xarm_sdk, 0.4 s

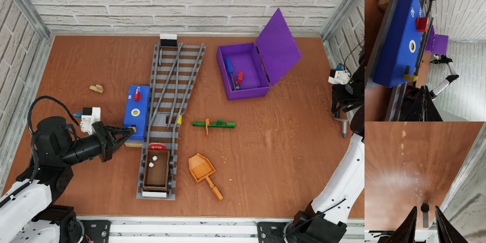R 379 -518 35, -21 -3 -98, 9 -100 1, 35. L 249 153 128, 52 -80 -31, 18 -25 95, 0. Camera -6 6 716, 44 0 -90, 1 -100 0
right.set_servo_cartesian([379.2, -518.1, 34.6, 179.4, 12.0, 5.0])
right.set_gripper_position(320)
left.set_servo_cartesian([249.5, 152.8, 127.6, 107.8, 0.9, 33.1])
left.set_gripper_position(0)

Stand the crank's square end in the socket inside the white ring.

right.set_servo_cartesian([372.9, -517.2, 19.7, 180.0, 14.2, 4.7])
right.set_gripper_position(327)
